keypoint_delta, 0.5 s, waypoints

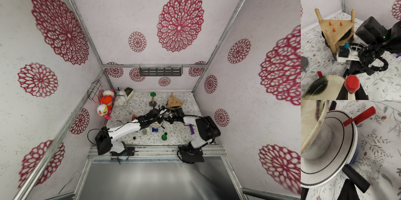R 161 846 421, -77 60 19, 50 40 77, 0. L 110 663 377, 67 50 54, 63 -1 -77, 12. Camera 897, 0 77 64, 100 1 0

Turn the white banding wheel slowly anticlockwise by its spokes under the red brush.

R522480509497494501494490505 L500500500493500509507500491
